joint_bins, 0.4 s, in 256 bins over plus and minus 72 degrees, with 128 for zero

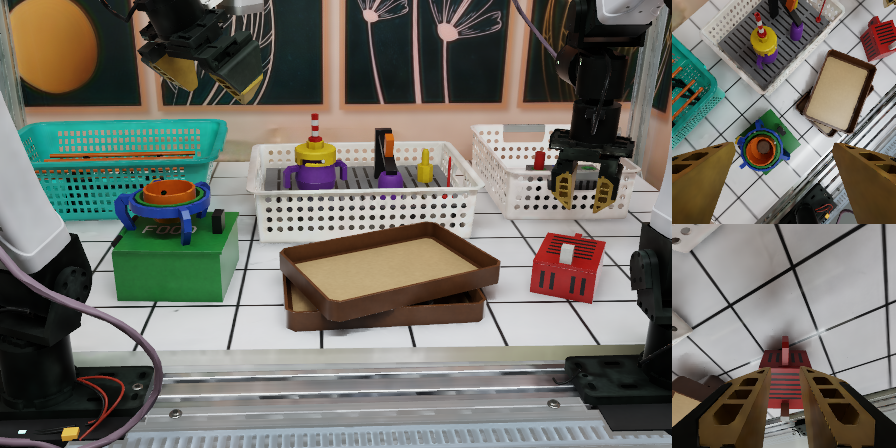R joints -1 95 68 -63 0 26, 291 -312 84, 1 0 -100, -46 -89 -1, 27. L joints -25 73 81 -70 9 17, 250 156 249, 34 -34 -88, -71 -71 0, 93. Camera -572 51 403, 93 -4 -37, -4 -100 0

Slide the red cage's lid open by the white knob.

128 128 128 128 128 128 73 128 128 128 128 128 128 255
